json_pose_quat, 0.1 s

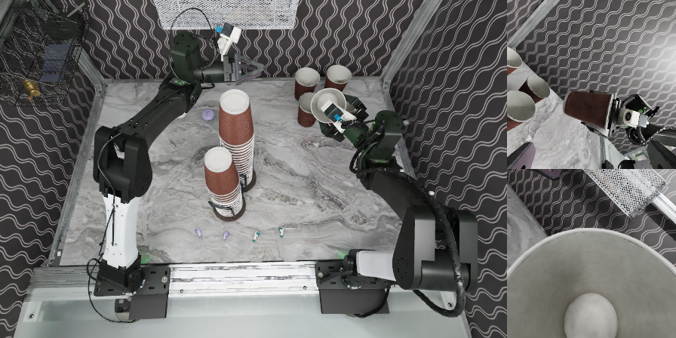R 422 -249 238, 88 47 -13, 43 -64 64, 76. L 491 -52 304, 5 -100 -2, -62 -4 79, 89. Camera -46 -25 830, 43 -1 -90, -2 -100 0
{"right": {"position": [0.422, -0.249, 0.238], "rotation": [0.070, 0.623, 0.421, 0.656], "gripper": 0.076}, "left": {"position": [0.491, -0.052, 0.304], "rotation": [0.657, 0.679, -0.217, 0.245], "gripper": 0.089}}

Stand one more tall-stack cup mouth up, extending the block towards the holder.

{"right": {"position": [0.410, -0.310, 0.194], "rotation": [0.054, 0.767, 0.224, 0.599], "gripper": 0.074}, "left": {"position": [0.491, -0.048, 0.299], "rotation": [0.578, 0.602, -0.375, 0.403], "gripper": 0.090}}
